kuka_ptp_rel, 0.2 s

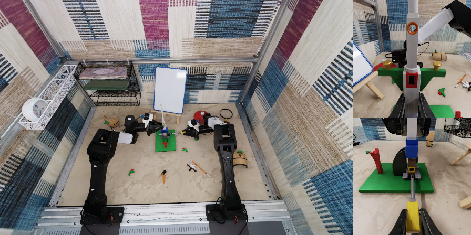R joints 3 150 111 -55 -79 -96, 459 -122 29, -6 98 -18, 100 6 2, 16. L joints -15 135 76 65 73 -5, 449 22 129, 4 -100 3, -100 -4 1, 18. Camera -107 -65 902, 62 -1 -78, -2 -100 -1

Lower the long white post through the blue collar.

R: PTP_REL {A1 0.45, A2 -0.47, A3 -0.71, A4 2.36, A5 0.07, A6 1.84}
R: GRIP(0.0)
L: GRIP(0.0)
